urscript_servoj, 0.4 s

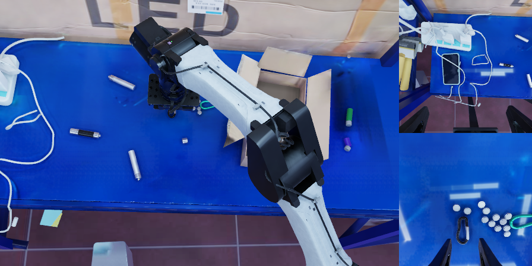R joints 37 139 121 -68 5 40, 399 -23 32, 11 -1 -99, -5 -100 1, 34. L joints 12 77 97 -84 5 11, 274 353 296, 44 0 -90, 0 -100 0, 95. Camera 0 -1 853, 37 -9 -92, -3 -100 8
servoj([0.6498, 2.4216, 2.1179, -1.1834, 0.0830, 0.6929]) # right
rq_move(162) # right
servoj([0.2176, 1.3487, 1.6906, -1.4672, 0.0954, 0.1865]) # left
rq_move(0) # left

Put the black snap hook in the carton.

servoj([0.6518, 2.4275, 2.0733, -1.1282, 0.0908, 0.6990]) # right
rq_move(161) # right
